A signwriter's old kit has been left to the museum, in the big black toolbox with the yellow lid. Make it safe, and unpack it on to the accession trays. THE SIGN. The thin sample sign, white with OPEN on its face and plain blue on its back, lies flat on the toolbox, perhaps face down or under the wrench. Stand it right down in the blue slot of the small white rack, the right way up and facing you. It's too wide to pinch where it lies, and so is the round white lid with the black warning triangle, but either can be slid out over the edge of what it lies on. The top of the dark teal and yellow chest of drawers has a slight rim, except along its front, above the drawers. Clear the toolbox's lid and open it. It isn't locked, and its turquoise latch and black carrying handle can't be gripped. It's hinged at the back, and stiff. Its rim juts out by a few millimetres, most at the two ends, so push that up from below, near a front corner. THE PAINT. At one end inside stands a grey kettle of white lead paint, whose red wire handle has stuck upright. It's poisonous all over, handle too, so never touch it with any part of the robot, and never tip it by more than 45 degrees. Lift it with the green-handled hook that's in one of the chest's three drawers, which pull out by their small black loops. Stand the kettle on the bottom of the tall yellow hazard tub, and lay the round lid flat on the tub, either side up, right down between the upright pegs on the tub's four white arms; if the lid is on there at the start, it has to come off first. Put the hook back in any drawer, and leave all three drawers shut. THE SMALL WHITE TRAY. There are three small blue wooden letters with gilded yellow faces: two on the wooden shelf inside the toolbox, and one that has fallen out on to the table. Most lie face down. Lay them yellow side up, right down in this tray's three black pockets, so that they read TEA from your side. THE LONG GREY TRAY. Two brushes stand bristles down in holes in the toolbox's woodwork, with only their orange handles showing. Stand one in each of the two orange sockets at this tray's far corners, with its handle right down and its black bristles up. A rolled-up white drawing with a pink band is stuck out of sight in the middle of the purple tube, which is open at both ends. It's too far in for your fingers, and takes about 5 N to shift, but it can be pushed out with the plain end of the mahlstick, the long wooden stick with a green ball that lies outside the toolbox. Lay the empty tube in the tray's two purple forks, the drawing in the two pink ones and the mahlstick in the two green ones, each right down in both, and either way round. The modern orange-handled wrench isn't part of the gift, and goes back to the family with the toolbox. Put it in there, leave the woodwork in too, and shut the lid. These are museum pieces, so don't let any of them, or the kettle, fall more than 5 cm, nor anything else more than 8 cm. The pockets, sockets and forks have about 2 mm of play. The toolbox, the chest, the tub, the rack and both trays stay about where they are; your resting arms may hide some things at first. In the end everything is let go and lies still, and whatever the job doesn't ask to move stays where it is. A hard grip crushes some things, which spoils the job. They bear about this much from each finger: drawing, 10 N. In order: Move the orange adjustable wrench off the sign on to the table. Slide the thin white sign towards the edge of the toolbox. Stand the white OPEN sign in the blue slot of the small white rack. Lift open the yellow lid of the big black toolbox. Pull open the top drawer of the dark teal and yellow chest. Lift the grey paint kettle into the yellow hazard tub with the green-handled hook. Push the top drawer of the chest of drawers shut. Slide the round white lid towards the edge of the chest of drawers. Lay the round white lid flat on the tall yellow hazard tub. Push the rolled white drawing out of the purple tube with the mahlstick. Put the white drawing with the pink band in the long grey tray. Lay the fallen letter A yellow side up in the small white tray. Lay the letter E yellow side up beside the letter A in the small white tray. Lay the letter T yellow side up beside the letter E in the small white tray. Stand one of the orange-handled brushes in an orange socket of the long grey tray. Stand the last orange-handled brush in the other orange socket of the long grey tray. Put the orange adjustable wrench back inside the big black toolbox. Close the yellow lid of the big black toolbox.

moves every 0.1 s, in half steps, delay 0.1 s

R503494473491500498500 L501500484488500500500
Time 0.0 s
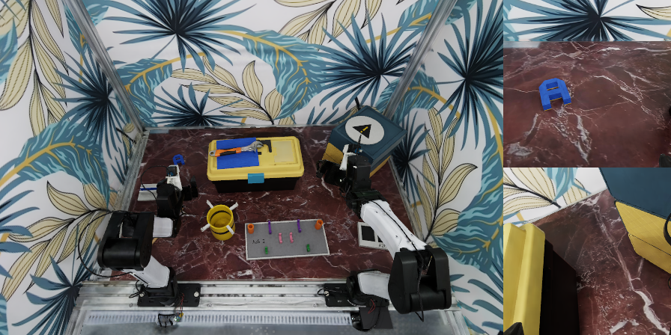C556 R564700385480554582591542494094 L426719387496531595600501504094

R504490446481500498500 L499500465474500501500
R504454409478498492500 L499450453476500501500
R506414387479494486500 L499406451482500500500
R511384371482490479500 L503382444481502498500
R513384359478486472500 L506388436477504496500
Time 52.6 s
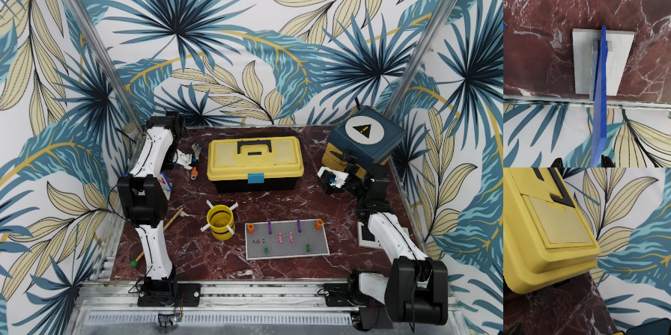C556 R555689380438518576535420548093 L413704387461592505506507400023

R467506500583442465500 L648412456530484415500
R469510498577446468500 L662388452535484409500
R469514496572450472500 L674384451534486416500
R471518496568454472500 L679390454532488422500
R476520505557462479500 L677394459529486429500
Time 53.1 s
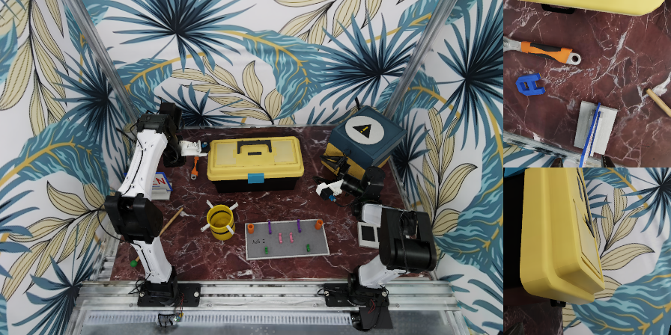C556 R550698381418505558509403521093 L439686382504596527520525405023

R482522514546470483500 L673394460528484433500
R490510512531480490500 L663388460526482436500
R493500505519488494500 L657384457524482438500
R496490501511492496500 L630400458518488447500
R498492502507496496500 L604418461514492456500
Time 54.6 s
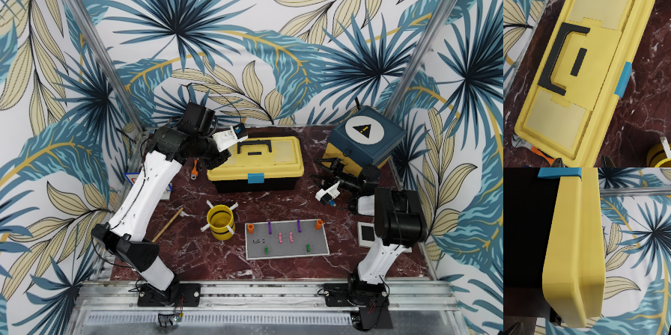C556 R548701383412501547500400502093 L478661372541577548541532414023

hold
L500506500
L500508500
L500508500
L500508500
L500508500
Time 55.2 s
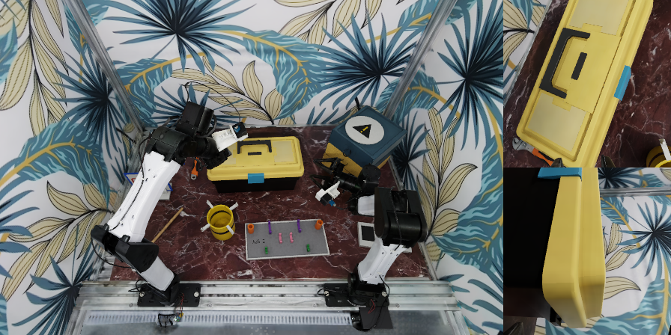C556 R548701383412501547500400502093 L478661372542577548541532414023

L500506500
L500506502
L500506502
R489498508 L500506502
R480498514 L500506502
R475498517500502500500 L500506502
R478504513 L500504502
R480510512494504501500 L500504502
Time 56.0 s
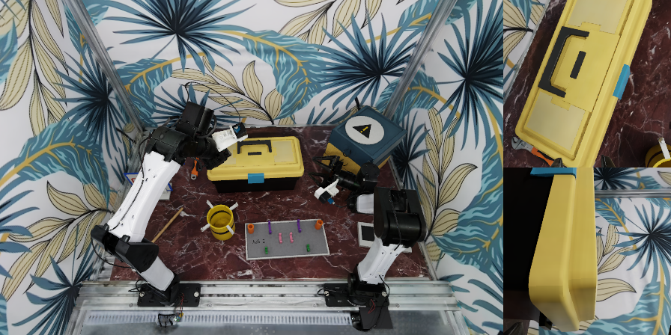C556 R546699384411500546500400500093 L478661372541577548541531414023

R484510513494504501500 L500504502
R482510514494504501500
R480510514
R480512514494502501500
R484514513494502501500
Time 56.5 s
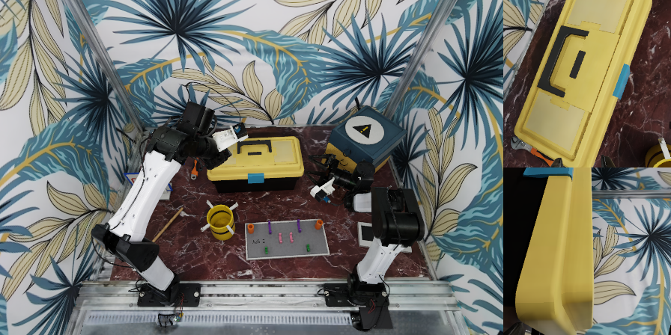C556 R543698386412500547500400499093 L478661372541578547540531414023

R488514511494502501500
R487514505494500501500
R486514503494500501500
R488514500494500501500
R488514500494498501500
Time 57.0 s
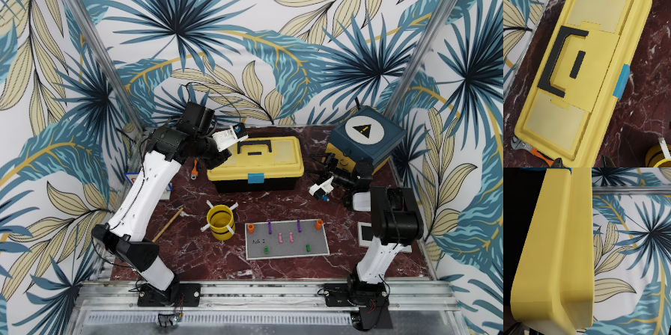C556 R543698387412500548500400499093 L478661372541578547540531414023

R487512498
R489508498
hold
hold
hold
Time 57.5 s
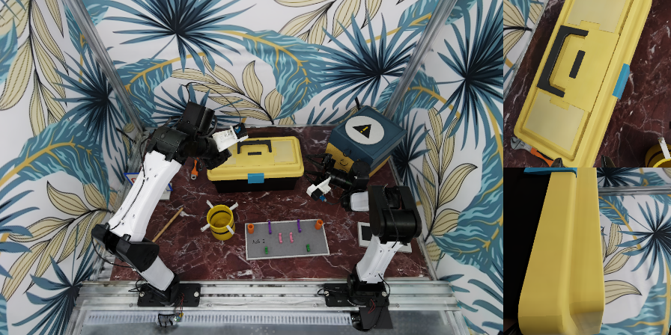C556 R541700387412500548500400502093 L478661372541578547540531414023

hold
R504494501496502499500
R505488503494504499500
R505478503491508498500
R505460505495512497500
R500434512496518493500
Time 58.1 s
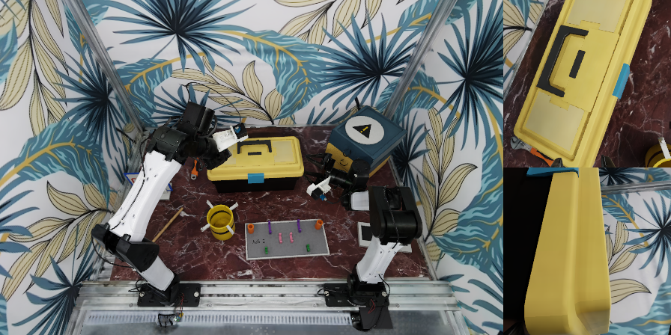C556 R541700387412503548501400508093 L478662372541578547540531414023

R496422521496524491500
R492396534500526490500
R488370543508528488500
R489354557516526489500
R495356566516528489500
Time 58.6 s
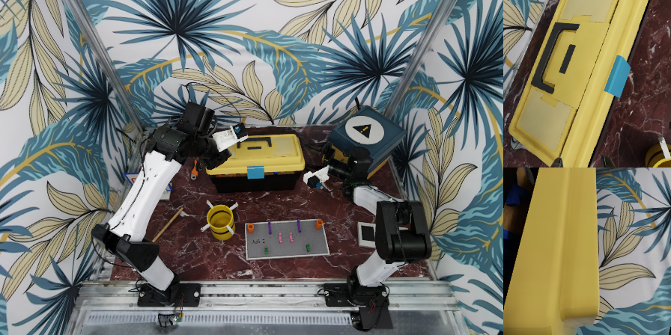C556 R539687393420513558498402519093 L478662372541578547540531414023

R501368579518530488500
R505376587518532486500
R504398591516526489500
R502420591512518489500
R504442573513514491500
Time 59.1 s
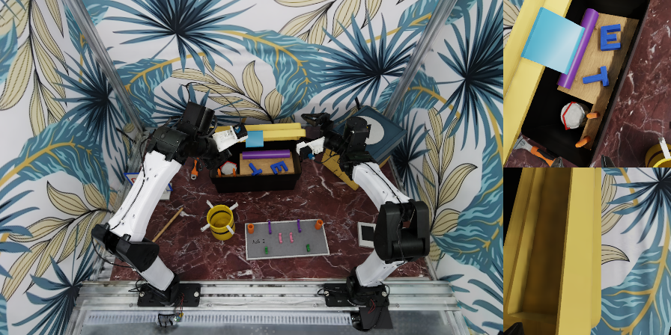C556 R537668409428516567495402518093 L478662372541578547540531414023

R506456570510510490500
R507466566511508492500
R508468570511508492500
R509476557511508492500
R511478547511508492500
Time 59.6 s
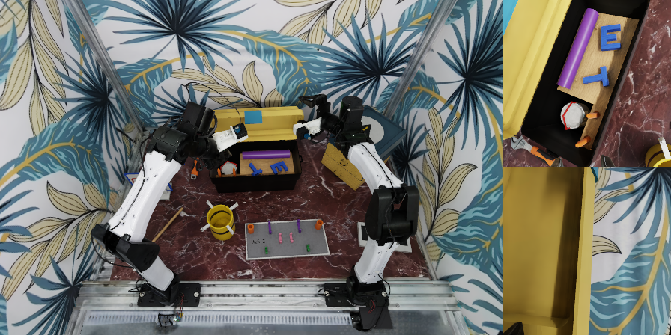C556 R536664422429518568494402519093 L478662372541578547540531414023

R512480540511508494500
R511480537513508493500
R511482533513508493500
R510484531513506493500
R512482530513508495500
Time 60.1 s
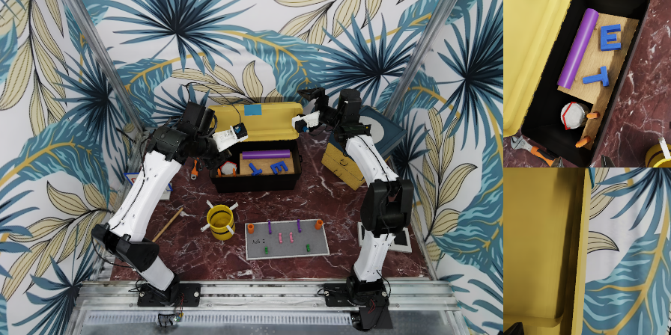C556 R535663427429518568493402518093 L478662372541578547540531414023

R512482530513508495500
R512484528511506496500
R513484524511506496500
R512486518511506494500
R508490511509506494500
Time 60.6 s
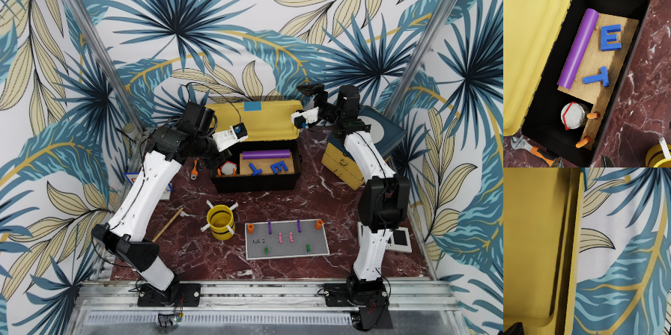C556 R535662430429517568492402516093 L478661372541578547540531414023

R510490510509506494500
R510492510509506496500
R512492510509506496500
R510492510507506496500
R508492509507506496500
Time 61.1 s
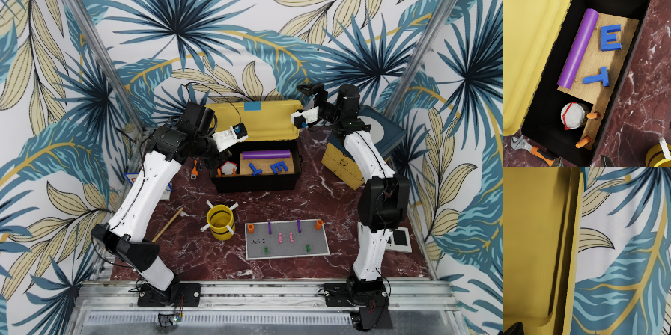C556 R535661430429517569492402515093 L478661372541578547540531414023

R508492509506504499500
R505494507506504499500
R503494504
R502496502
hold
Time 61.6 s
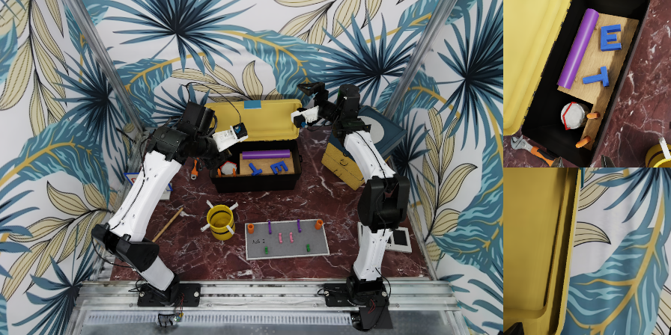C556 R536660431431515571490401512093 L478661372541578547540531414023

hold
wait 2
R506498480498496500500
R515494462500496502500
R541496439493506505500
R565492418486516511500
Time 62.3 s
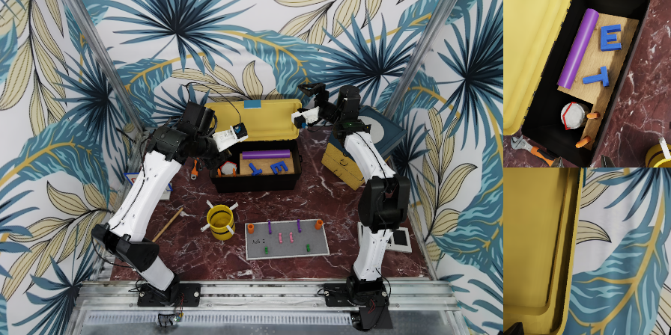C556 R538664430433517572490401514093 L478661372541578547540531414023

R562476422476536523500
R547468438468552535500
R528480458462560544500
R520500469457566551500
R519520474454568556462
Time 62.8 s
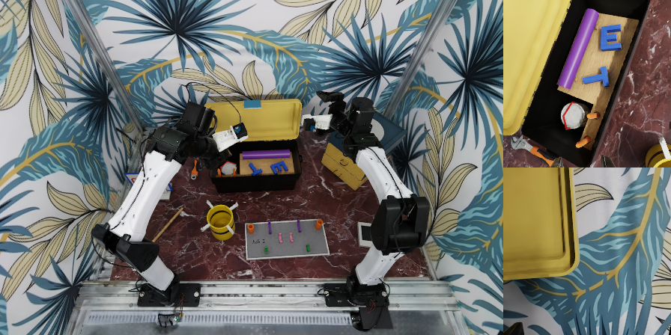C556 R549660420454520587513405528093 L478661372541578547540531414023

R527528470455572560462
R536528464459574563480
R540526457466576564500
R543528451472578565500
R542530447476578566500
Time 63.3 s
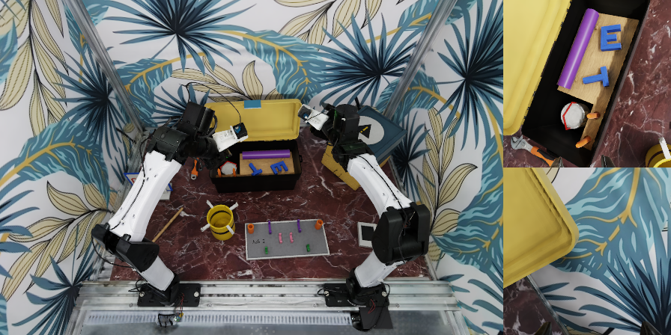C556 R553664417487529595557424531056 L478661372541578547540531414023

R544534442483578567500
R547536440487580568500
R549542437491580567500
R550542433497580566500
R551548429501580565500
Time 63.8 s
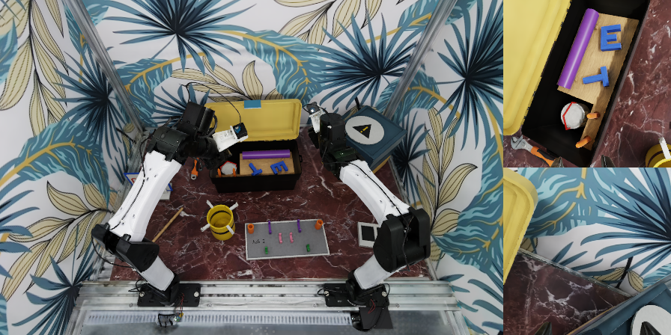C556 R559671409519537591588453501056 L478661372541578547540531414023

R552552424505582564500
R554558422510584561500
R555562418511586557500
R555570416510582549500
R555574416508580541500
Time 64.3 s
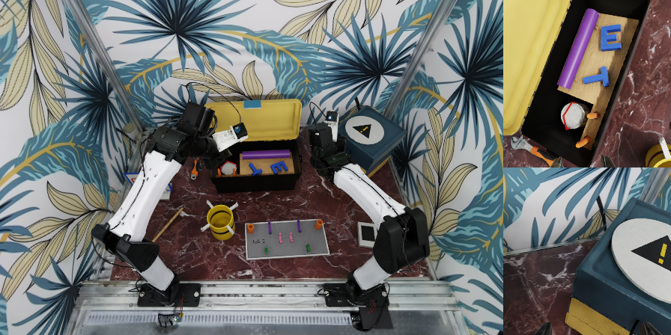C556 R567679400544543578590484458056 L478661372541578547540531414023

R543572430503564528500
R532568445498550519500
R519544460498530509500
R510522469497518505500
R506506476498510500500
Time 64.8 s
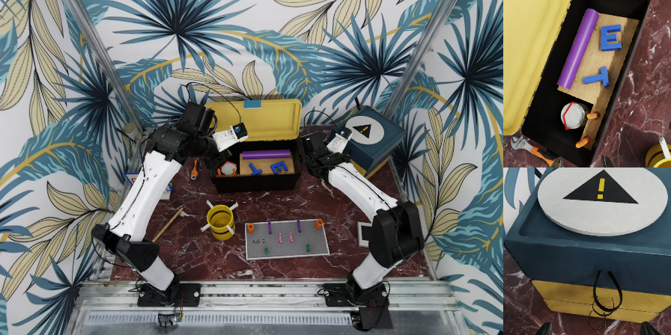C556 R573690392560550563572500431056 L478661372541578547540531414023

R502502481
R501502484
R499500486
R500500488
R500498492
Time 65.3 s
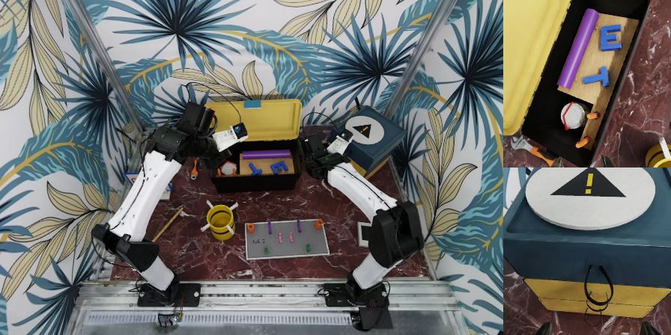C556 R573690390562550560570499429056 L478661372541578547540531414023

R501498496
hold
hold
hold
hold
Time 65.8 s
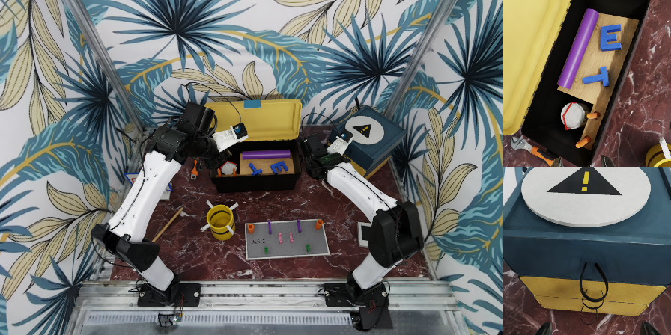C556 R573690389563550560570498428056 L478661372541578547540531414023

R504504511502498502500
R509510523504496501500
R514516530504496501500
R516526529
R525540532
R525548534495494503500
R529554533492494502500
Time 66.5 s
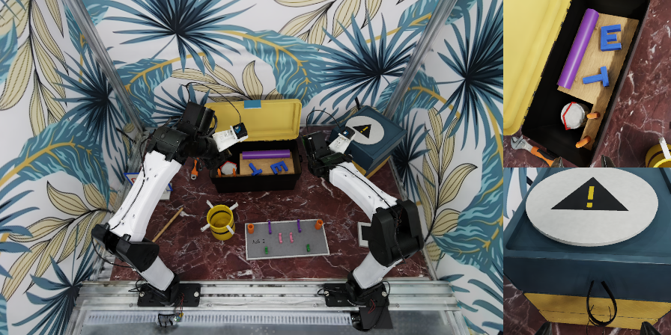C556 R577691394563547561570501428056 L478661372541578547540531414023

R532554528492496502500
R520544520494496501500
R509536513495494503500
R500526508496494503500
R499524504497494505500
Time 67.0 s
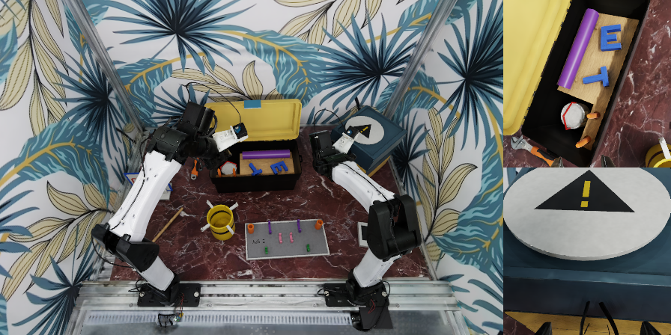C556 R581694397564548561569499428056 L478661372541578547540531414023

R498526502495496503494
R500526502495496503494
R500522502495496503488
R502516502496498503488
R500510502498498500488
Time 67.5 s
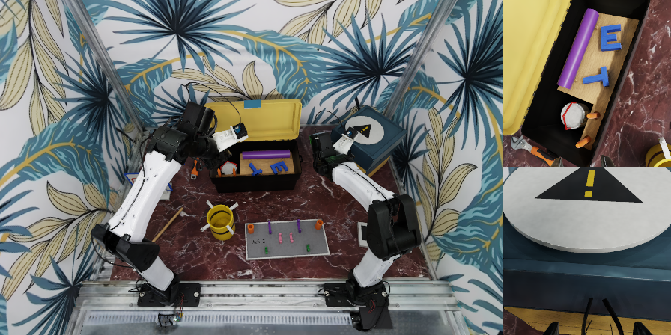C556 R581697397562550561570499429042 L478661372541578547540531414023

R498504502500500500488
R500502500500500500488
R498500500500500500488
R496500501500500500488
R496500501500498502488
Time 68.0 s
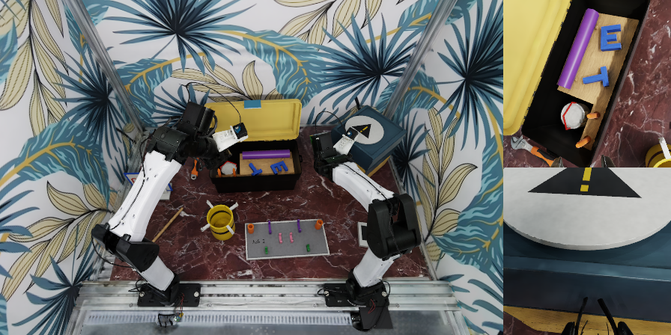C556 R581698397562550560570498429027 L478661372541578547540531414023

R496498501500498502494
R498500500500500500494
R496500501500500500494
R498500500500500500504
R485502476500504500500
R470506451500510500500
R445506427500510500500
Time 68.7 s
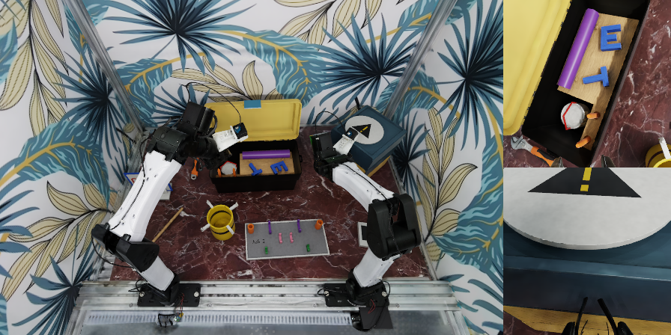C556 R580698396563550560570498429027 L478661372541578547540531414023

R429506410498508500500
R426506403498508500500
R425504401498508500500
R428502402498508500500
R430502404496508501500
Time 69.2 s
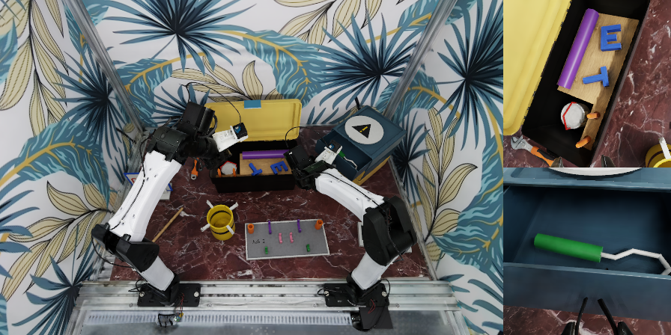C556 R564698384563548561570499429027 L478661372541578547540531414023

R430502424498504500500
R429500441498500502500
R456500462
R477500478
R490500490
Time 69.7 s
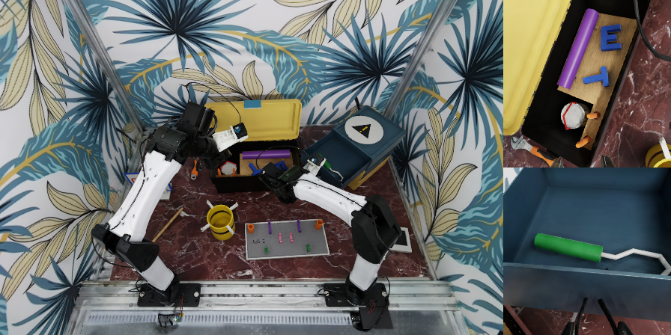C556 R550697373562549561570499429027 L478661372541578547540531414023

R493500493
R493500493
R493500493
R495500495
R497500496
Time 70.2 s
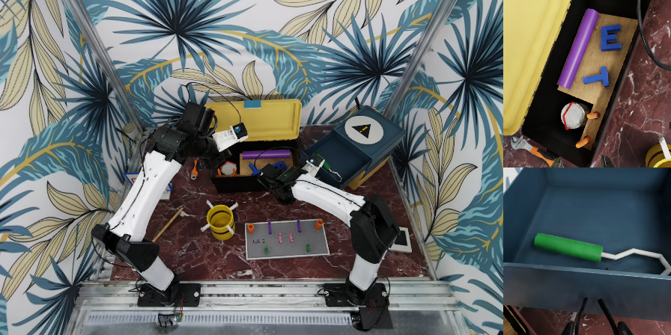C556 R550697372562549561570499429027 L478661372541578547540531414023

hold
hold
hold
R500500500500500502519
R500500500500500500519
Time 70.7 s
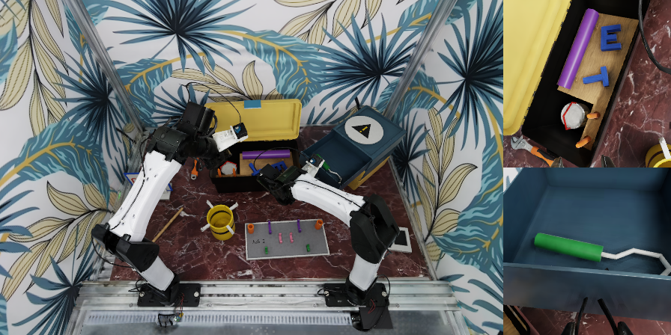C556 R549698372562550561570500429032 L478661372541578547540531414023

R502496500500500498513
R506490501501500494500
R507490503502500491500
R507490503502500491500
R507492503500500492500
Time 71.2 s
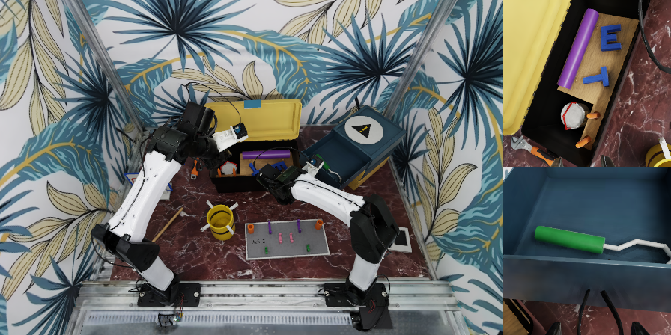C556 R548699372560552560570501428044 L478661372541578547540531414023

R507490503500500492500
R506492501503500493500
R506494501
R503494495
R500494490
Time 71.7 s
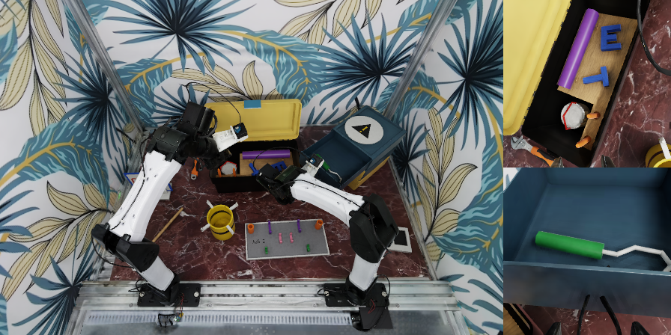C556 R549697372562550561570500428044 L478661372541578547540531414023

R495494485
R491492484
R489490486
R489490488
R489492488498502500500
